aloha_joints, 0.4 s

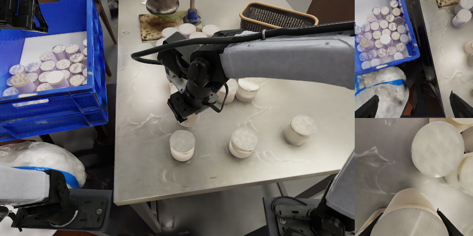R joints 52 105 78 -47 6 16, 253 8 76, 24 16 -96, 59 -81 2, 65. L joints 12 76 100 -84 6 12, 276 343 313, 51 1 -86, -1 -100 -2, 92. Camera -95 9 565, 55 5 -83, 5 -100 -3
[0.204, 1.335, 1.744, -1.463, 0.104, 0.203, 1.00, 0.916, 1.837, 1.356, -0.828, 0.104, 0.277, 0.71]

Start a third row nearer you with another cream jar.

[0.204, 1.335, 1.744, -1.463, 0.104, 0.203, 1.00, 0.906, 1.906, 1.216, -0.631, 0.116, 0.310, 0.64]
